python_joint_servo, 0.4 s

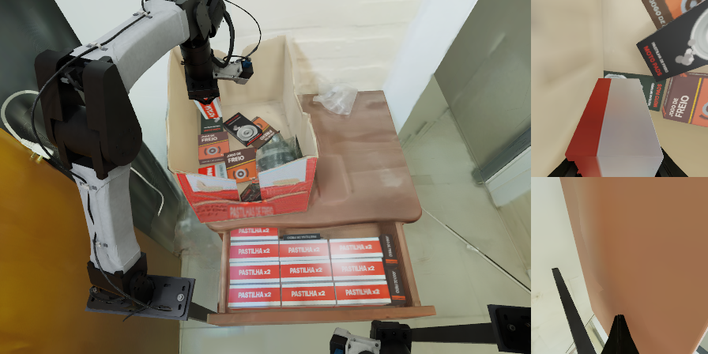R joints 110 126 61 -37 33 20, -10 -100 -66, 58 2 -82, 81 6 58, 0. L joints -13 122 111 -67 -11 64, 457 326 131, 24 14 -96, -93 -23 -27, 57. Camera -56 113 649, 48 8 -87, 9 -100 -4
right.servo_j([1.914, 2.196, 1.056, -0.643, 0.581, 0.347])
right.gripper.move(0.000)
left.servo_j([-0.233, 2.129, 1.943, -1.173, -0.193, 1.109])
left.gripper.move(0.057)

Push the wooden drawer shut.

right.servo_j([1.675, 2.113, 0.950, -0.427, 0.666, 0.009])
left.servo_j([-0.231, 2.175, 1.955, -1.178, -0.203, 1.095])
left.gripper.move(0.082)
